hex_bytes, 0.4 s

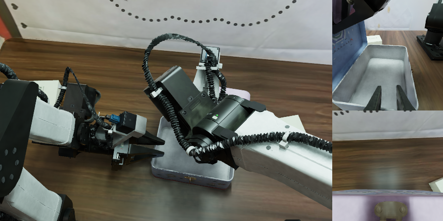R 74 560 335, 15 68 72, 99 -4 -17, 34. L -16 629 265, 98 19 -7, -7 1 -100, 21. Camera 708, 0 87 49, 100 0 0

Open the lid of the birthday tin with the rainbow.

83D7F185581A8537FBA468008077FF802804809C40
